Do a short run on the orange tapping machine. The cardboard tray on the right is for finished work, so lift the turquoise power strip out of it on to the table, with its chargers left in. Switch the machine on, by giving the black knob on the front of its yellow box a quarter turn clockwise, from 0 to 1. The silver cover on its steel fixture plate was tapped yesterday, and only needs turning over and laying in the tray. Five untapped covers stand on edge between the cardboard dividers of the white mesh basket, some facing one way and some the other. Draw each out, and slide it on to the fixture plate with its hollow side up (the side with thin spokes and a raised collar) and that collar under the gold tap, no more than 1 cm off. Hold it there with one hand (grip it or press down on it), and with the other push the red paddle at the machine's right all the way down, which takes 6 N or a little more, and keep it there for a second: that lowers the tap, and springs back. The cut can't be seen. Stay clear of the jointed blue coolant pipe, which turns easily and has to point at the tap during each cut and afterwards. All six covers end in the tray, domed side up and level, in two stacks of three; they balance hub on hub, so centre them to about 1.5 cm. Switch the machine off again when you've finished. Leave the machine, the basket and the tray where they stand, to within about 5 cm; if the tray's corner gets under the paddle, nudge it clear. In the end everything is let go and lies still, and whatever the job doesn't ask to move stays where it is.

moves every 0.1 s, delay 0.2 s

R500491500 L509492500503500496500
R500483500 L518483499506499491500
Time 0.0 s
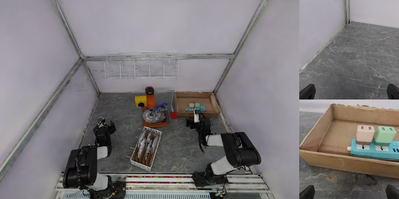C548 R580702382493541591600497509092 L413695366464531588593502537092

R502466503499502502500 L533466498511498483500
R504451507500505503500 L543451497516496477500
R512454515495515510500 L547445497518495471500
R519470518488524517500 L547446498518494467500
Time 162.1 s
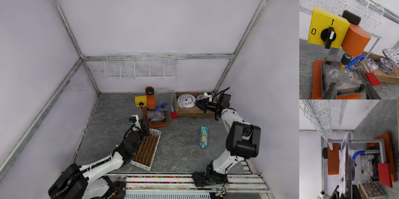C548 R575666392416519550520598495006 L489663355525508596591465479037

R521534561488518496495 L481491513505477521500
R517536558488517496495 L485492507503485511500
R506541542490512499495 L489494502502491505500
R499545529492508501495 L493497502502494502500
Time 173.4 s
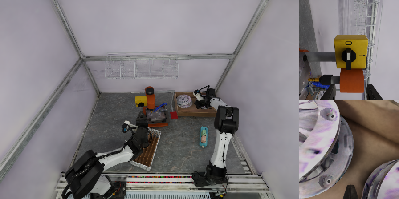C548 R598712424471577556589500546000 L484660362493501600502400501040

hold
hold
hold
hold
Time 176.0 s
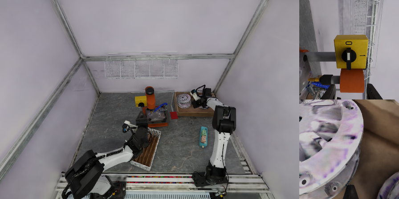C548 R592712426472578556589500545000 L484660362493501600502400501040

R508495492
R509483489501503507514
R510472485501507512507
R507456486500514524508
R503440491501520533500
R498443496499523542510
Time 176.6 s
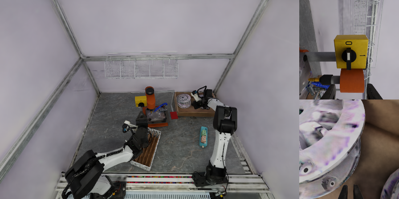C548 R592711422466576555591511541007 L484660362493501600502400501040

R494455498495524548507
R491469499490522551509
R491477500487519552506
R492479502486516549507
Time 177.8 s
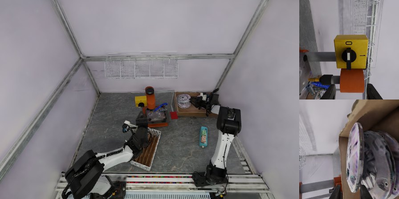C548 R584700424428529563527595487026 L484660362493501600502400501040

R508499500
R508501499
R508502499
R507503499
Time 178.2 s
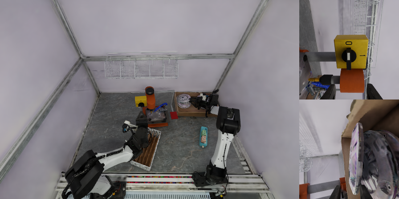C548 R584698424427527563523596486026 L484660362493501600502400501040

R505503499
R503501500
hold
hold
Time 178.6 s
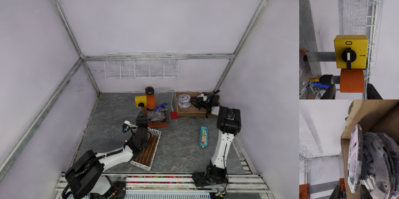C548 R585699424428526564523596486026 L484660362493501600502400501040

hold
R499502504501500498500
R496504507
R494506510502500497500
R493507513503500497500
R492506515504500496500
R490504516505500496500
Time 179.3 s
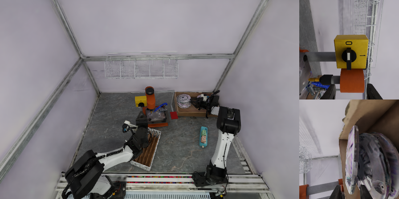C548 R585700424429527564523596485026 L484660362493501600502400501040

R493500513505500497474
R496498510504500497474
R498497508504500498490
R498497507503500498495
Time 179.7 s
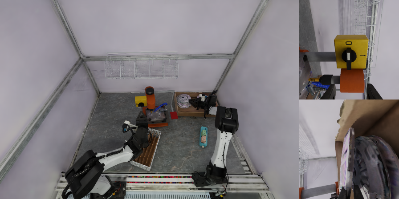C548 R583703426429528565525596487008 L484660362493501600502400501040

R498497507503500498495
R498497507503500498495
R498497507503500498495
R498497506503500498495
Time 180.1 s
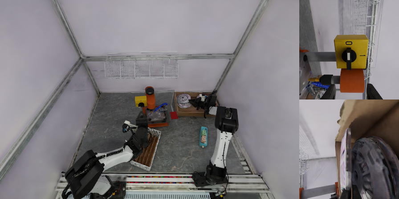C548 R583703427429527565525596487006 L484660362493501600502400501040

R499497505502500498495
R499497504
R499497503
R499497502
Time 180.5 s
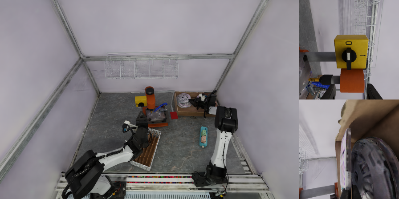C548 R583703428429527565526596488006 L484660362493501600502400501040

R500496499501500500495
R500494498501500501495
R501494495
R501493493502500502495
R502494490
R502495488502500503495
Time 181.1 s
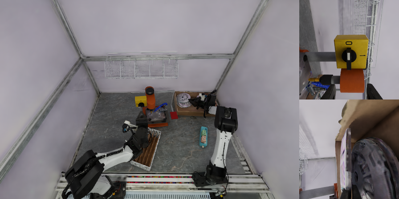C548 R583703428429528565527596489006 L484660362493501600502400501040

R503495485500500503495
R504495483499500504495
R504495484498500504495
R504494485497500504495
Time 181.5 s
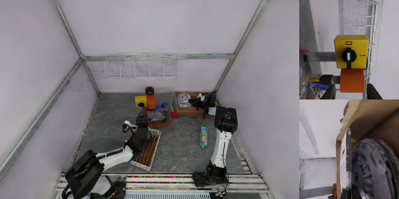C548 R583703428430525567527596492006 L484660362493501600502400501040

R504493487497499504495
R504492488497499503495
R503491488497499503495
R503491488497499503495
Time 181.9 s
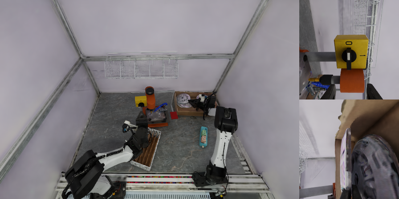C548 R583704427430525567527596492006 L484660362493501600502400501040

R503492490498499503495
R503491494
R501492496
R499494498
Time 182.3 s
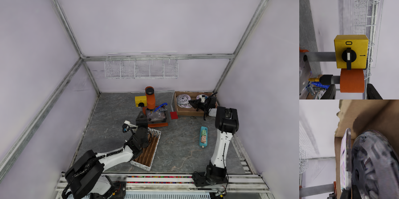C548 R583704424430526566525596489006 L484660362493501600502400501040

R497495499
R497498499
R498499500
hold
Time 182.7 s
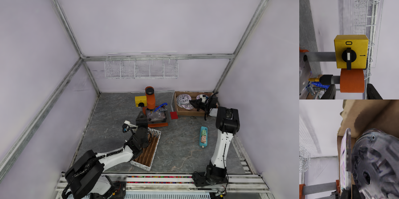C548 R584702424429525566524597490006 L484660362493501600502400501040

hold
hold
hold
R502492500
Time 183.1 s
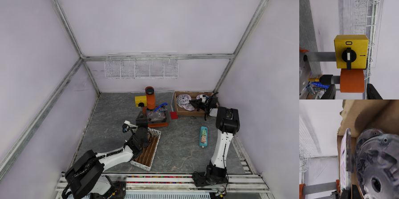C548 R584702424429525566524597489006 L484660362493501600502400501040

R503486499
R505473496500500500495
R506462493499499501495
R508452486498498502495
R509446481497497502495
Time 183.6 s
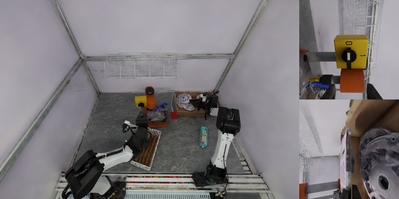C548 R584698423428525565524597490006 L484660362493501600502400501040

R503449466496493503495
R497454452496490504495
R488464438497486505495 L500499494500505500500
R482476427496483506495 L500498488500510500500
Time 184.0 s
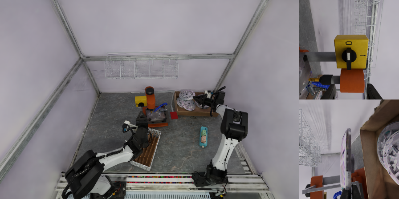C548 R586677415426523563522597490006 L484660362493501600502400501040

R474486423495481507495 L500496476500519499513
R469489423495481508495 L500488468501526498513
R460489425496482509495 L503485463502532497516
R454487426496482510495 L505488463501534498509
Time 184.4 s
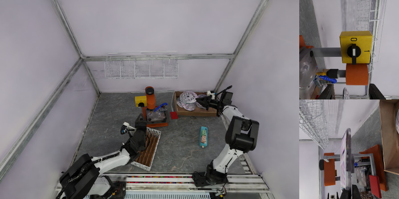C548 R580667393417521551521598494006 L483661356506503600503400503052

R451487434497484510495 L508494466500535500512
R449487442497485510495 L511497467499535501508
R455490453497488510495 L511499472498534502509
R461490464497490509495 L512499473498534502505
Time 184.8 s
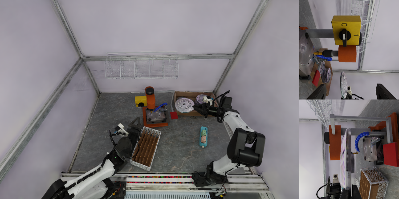C548 R568662375410516540517599497006 L481657347531500595500400500066

R466489471497491508495 L511498476498533501507
R467489474497492507495 L512498475498533501505
R462487470497491507495 L511496475499533500507
R458487466498491507495 L510492475500533499500
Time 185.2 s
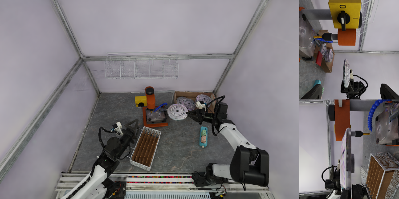C548 R554659360405510531510599500006 L480656342554502584501400502076

R451486466498493507495 L509487474502533499506
R448486470498496506495 L509482473503534498500
R445489485497501504495 L509480475504531498505
R444493500497505503495 L509477477505527498500
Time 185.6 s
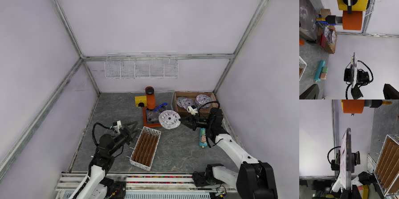C548 R538654345401503515503600502006 L479658338573505568501400506084

R453500513496509501495 L508476481506520498500
R462504522496512500495 L506476486507513498500
R478503526498513500495 L504478491508508499500
R489498526500512501495 L502480494507505499500
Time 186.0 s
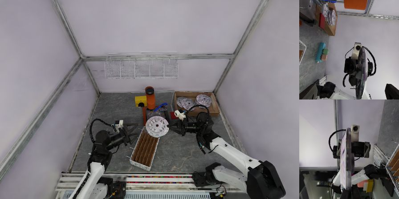C548 R520652335400501505501600500006 L480657333586506550501400509088

R496494524502510501495 L501480497508503499500
R497494520502508501495 L500481498507502499500
R496495518502507501495 L499484499507501499500
R496495517502506501495 L499489499504500499500
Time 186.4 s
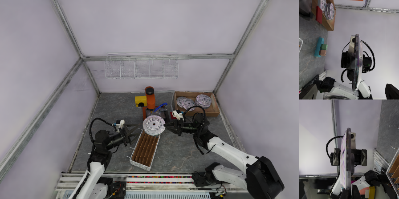C548 R517654337401501512501600498006 L481655332589504546501400508088

R497495514502505501495 L500495499
R498496509501503501495 L500497499
R499497504
hold
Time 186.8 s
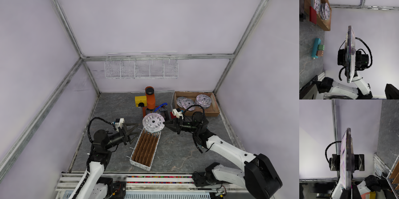C548 R517653341401501516501600498006 L481652332589501546500400503088

hold
hold
hold
L507501506500500500495
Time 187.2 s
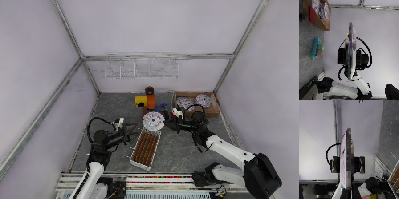C548 R517652342401500517500600499006 L481652332589501546500400503088

L515501510500500500495
L520501515500499501491
L522502517500498501494
L520501519501497501491
L520501520502497500494
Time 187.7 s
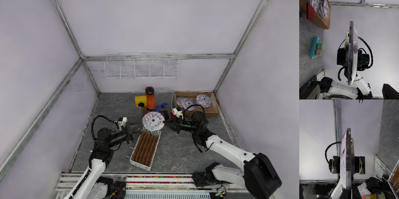C548 R517652342401500517500600499006 L487652334590502543500400505078

L513501515502497500460
L506500510503497500460
L501498505503497500460
L500499503503498501465
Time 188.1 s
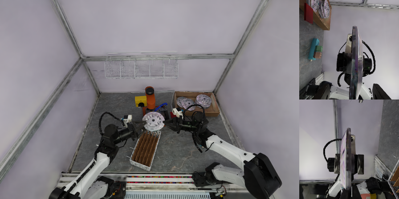C548 R517652342401500517500600499006 L492653338590503544500400505045

L501500502502499501476
L501500501501500501495
L501501501500500500495
L501501501500500500495
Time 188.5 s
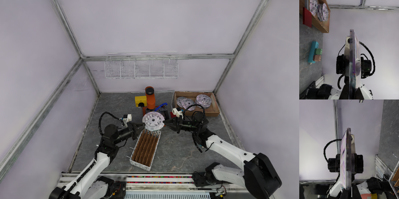C548 R517652342401500517499600498006 L491652339589501546500400503006

L501501501
L501501501
L501501501
hold
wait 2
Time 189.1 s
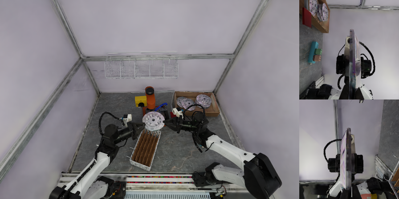C548 R517652342402500517500600498006 L492652339589501546500400502006

R500501499500500499539
R500501499501500499539
R500502499499500499526
R501503500 L498496499
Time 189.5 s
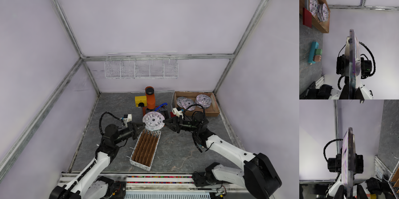C548 R517652342401500517500600500030 L492653339589502546501400503006

R501503500497500500500 L498495499
R501503500497500500500 L498495498
R510503498497500500500 L499495498
R519502497497500500500 L499495498
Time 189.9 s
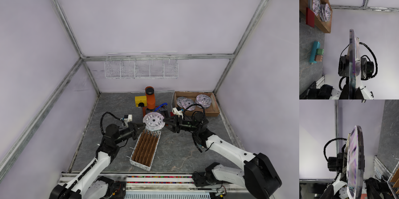C548 R516652342401500517500600502043 L492654339589503546501400505006

R535504498499501497500 L499495498
R547509500501501494500 L500495498
R544517506504501490500 L500496498
R535522510506499487500 L500497499
R526520513507498486500
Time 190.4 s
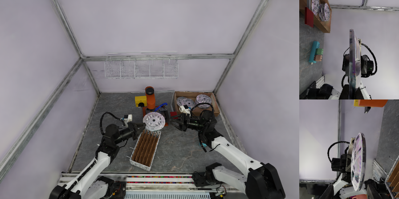C548 R528649344403500523502600507043 L492653339589503546501400504006

R524517515509498485500
R525518516508499485500
R525521515507499485500
R526522515507498485500
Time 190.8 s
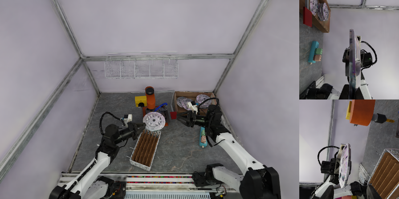C548 R538650351404511527516597517043 L492653339589502546500400503006

R527522514507497485500
R531521517509497484496
R533521518510497482500
R539523523511496479495
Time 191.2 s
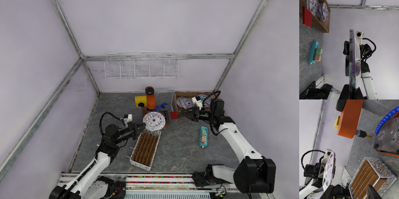C548 R549653361409524533534589529042 L492653339589502546500400503006

R543525527512496475500
R547530533512495471500
R548534534512494468500
R547539536510491466500
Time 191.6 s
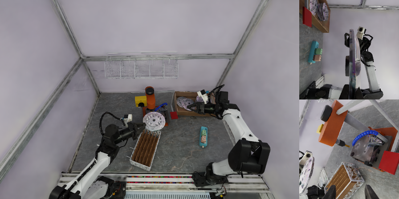C548 R563656374417540539555572543038 L492653339589502546500400503006

R547543538509490464500
R543547538506488464500
R541550537503487464500
R537549533500487467500
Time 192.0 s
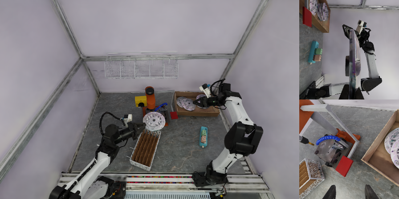C548 R577663389431558542571544555038 L492653339589502546500400503006

R534548529497487469500
R528545522494488474500
R525541518493489477500
R519541512490489480500
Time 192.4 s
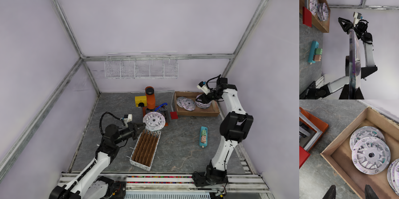C548 R590675406452578541574510566038 L492653339589502546500400503006

R516541509489490483500
R512548504486492485500
R509555499483494486500
R505560494481496488500
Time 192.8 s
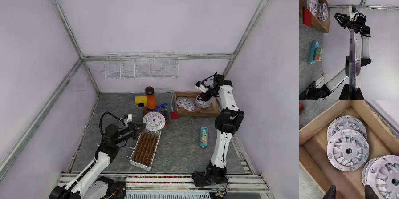C548 R597682415466587537568495573038 L492653339589502546500400503006

R502561491481498489500
R500546487484500493500
R500530486488500497500
R501517487491501499500
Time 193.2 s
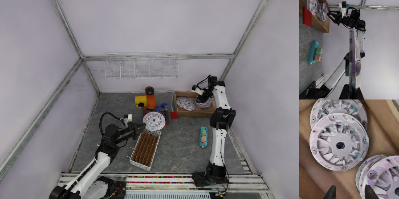C548 R598695418476593528565494576038 L492653339589502546500400503006

R500514487492501501500
R499514487492501501500
R499514487492501502500
R499514488492501502500
